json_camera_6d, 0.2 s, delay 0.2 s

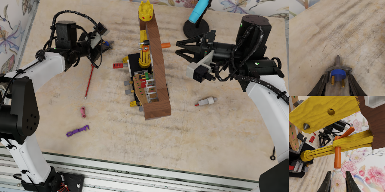R 103 -138 570, -94 -20 28, -8 -67 -74, 23. L -168 -212 815, 55 -34 76, 63 77 -10, 36. Camera 764, -1 -25 -97
{"right": {"position": [0.103, -0.138, 0.570], "rotation": [-0.336, 0.717, -0.610, -0.080, -0.667, -0.740], "gripper": 0.023}, "left": {"position": [-0.168, -0.212, 0.815], "rotation": [0.554, -0.536, -0.637, 0.627, 0.772, -0.104], "gripper": 0.036}}

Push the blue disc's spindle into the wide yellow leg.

{"right": {"position": [0.103, -0.138, 0.570], "rotation": [-0.337, 0.718, -0.610, -0.080, -0.667, -0.741], "gripper": 0.023}, "left": {"position": [-0.166, -0.212, 0.815], "rotation": [0.553, -0.529, -0.643, 0.621, 0.777, -0.105], "gripper": 0.036}}
